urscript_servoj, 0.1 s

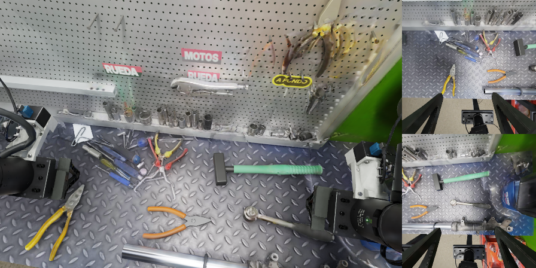R joints -7 78 94 -82 -5 -4, 281 -249 290, 41 5 -91, -2 -100 -6, 92. L joints 16 77 95 -82 6 14, 274 289 299, 43 1 -90, 1 -100 -1, 86. Camera 131 -21 724, 54 7 -84, 13 -99 0
servoj([-0.1231, 1.3597, 1.6319, -1.4310, -0.0938, -0.0707]) # right
rq_move(0) # right
servoj([0.2728, 1.3447, 1.6501, -1.4351, 0.1046, 0.2408]) # left
rq_move(18) # left

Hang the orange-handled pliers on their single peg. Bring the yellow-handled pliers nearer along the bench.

servoj([0.0331, 1.3467, 1.5528, -1.3877, -0.0112, 0.2401]) # right
rq_move(23) # right
servoj([0.3383, 1.3702, 1.5628, -1.3848, 0.1190, 0.3514]) # left
rq_move(34) # left
